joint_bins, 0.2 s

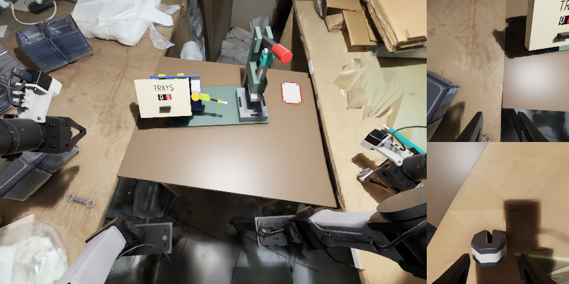R joints -65 87 68 -69 -6 -97, 132 -461 107, 12 4 -99, 52 -85 3, 60. L joints 32 65 71 -70 21 36, 241 317 228, 53 -8 -85, -14 -99 0, 40. Camera 32 10 599, 41 -4 -91, -6 -100 1

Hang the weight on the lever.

129 129 127 129 128 127 168 128 128 128 128 128 128 111
